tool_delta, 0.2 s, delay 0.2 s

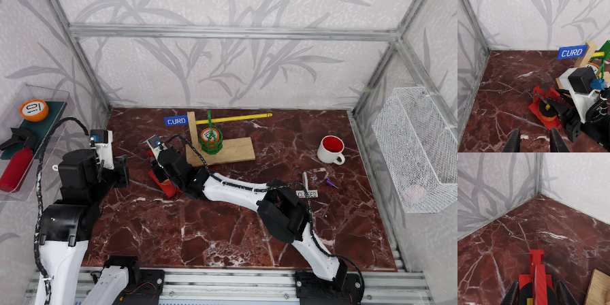R -234 764 509, -62 37 70, 75 -1 67, 35. L -290 611 397, 1 49 87, 100 0 -1, 27. Camera 945, 1 82 57, 100 -1 0

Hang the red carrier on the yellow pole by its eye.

R508500502501503501501 L500500500500500500501
